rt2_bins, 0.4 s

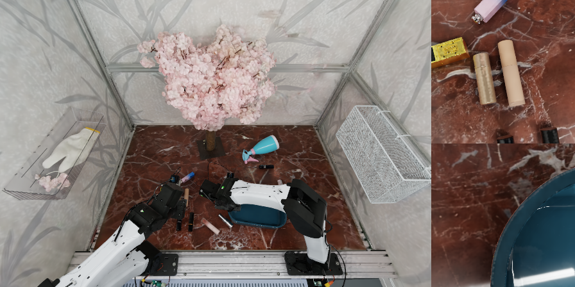R 231 -1 51, 33 -14 -93, -16 -98 9, 4. L 198 220 130, 57 -7 -82, -17 -99 -3, 61. Camera -117 60 889, 63 0 -77, 0 -100 0

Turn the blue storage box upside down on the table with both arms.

0 135 125 161 144 125 114 255 116 86 139 105 74 118 27
